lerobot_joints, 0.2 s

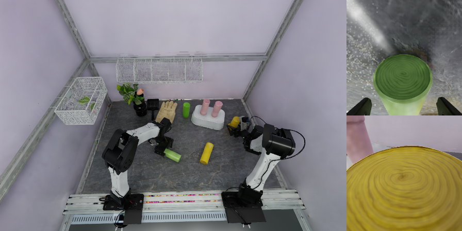R joints -25 121 41 61 -45 -10, 449 -377 60, 90 37 -24, 36 -93 -7, 81. L joints -32 108 71 -51 18 -92, 264 83 40, -14 -27 -95, 87 -49 1, 74. Camera -118 53 870, 63 -1 -78, -2 -100 0
{"right_j1.pos": -24.5, "right_j2.pos": 120.9, "right_j3.pos": 40.7, "right_j4.pos": 60.5, "right_j5.pos": -44.7, "right_j6.pos": -10.2, "right_grip.pos": 88, "left_j1.pos": -31.7, "left_j2.pos": 108.5, "left_j3.pos": 71.2, "left_j4.pos": -51.2, "left_j5.pos": 18.2, "left_j6.pos": -92.3, "left_grip.pos": 80}

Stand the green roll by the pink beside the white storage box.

{"right_j1.pos": -26.0, "right_j2.pos": 116.7, "right_j3.pos": 38.5, "right_j4.pos": 60.5, "right_j5.pos": -47.1, "right_j6.pos": -11.4, "right_grip.pos": 89, "left_j1.pos": -32.4, "left_j2.pos": 111.5, "left_j3.pos": 68.4, "left_j4.pos": -45.5, "left_j5.pos": 18.4, "left_j6.pos": -93.4, "left_grip.pos": 76}
